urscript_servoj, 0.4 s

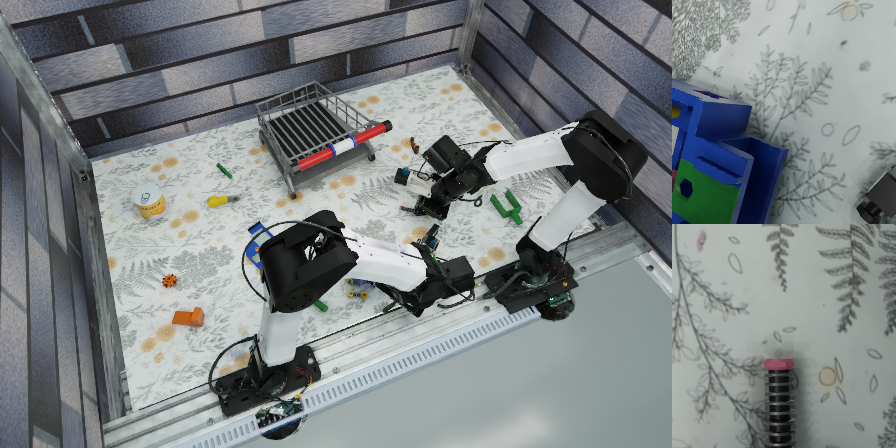R joints 26 80 32 -15 -6 -21, 254 -160 17, 35 30 -89, 74 -67 7, 12. L joints -93 100 59 -46 -37 -38, 87 0 45, 60 -6 -80, -66 -59 -46, 93. Camera -344 303 955, 55 -22 -81, -38 -92 0
servoj([0.4623, 1.3896, 0.5577, -0.2663, -0.1030, -0.3668]) # right
rq_move(222) # right
servoj([-1.6216, 1.7535, 1.0299, -0.8073, -0.6442, -0.6556]) # left
rq_move(2) # left

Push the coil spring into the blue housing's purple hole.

servoj([0.4648, 1.3334, 0.6613, -0.4538, -0.1190, -0.4041]) # right
rq_move(235) # right
rq_move(0) # left
